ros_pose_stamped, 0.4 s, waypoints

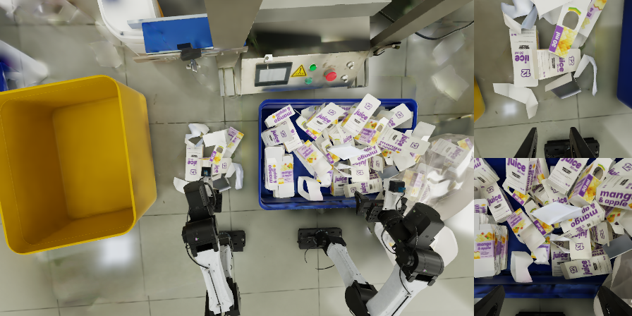R 271 -264 314, 45 1 -89, 1 -100 0, 95. L 274 271 234, 20 -2 -98, -7 -100 1, 34. Camera 476 221 1063, -11 -6 -99, 0 -100 6
right_pose: {position: {x: 0.2707, y: -0.2636, z: 0.3142}, orientation: {x: -0.973, y: -0.003, z: -0.231, w: 0.002}}
right_gripper: {position: 0.0946}
left_pose: {position: {x: 0.2737, y: 0.2707, z: 0.2342}, orientation: {x: 0.994, y: -0.032, z: 0.100, w: 0.008}}
left_gripper: {position: 0.0340}

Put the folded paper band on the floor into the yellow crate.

right_pose: {position: {x: 0.2707, y: -0.2635, z: 0.3142}, orientation: {x: -0.973, y: -0.003, z: -0.231, w: 0.003}}
left_pose: {position: {x: 0.2737, y: 0.2707, z: 0.2332}, orientation: {x: 0.994, y: -0.032, z: 0.099, w: 0.008}}
left_gripper: {position: 0.0298}
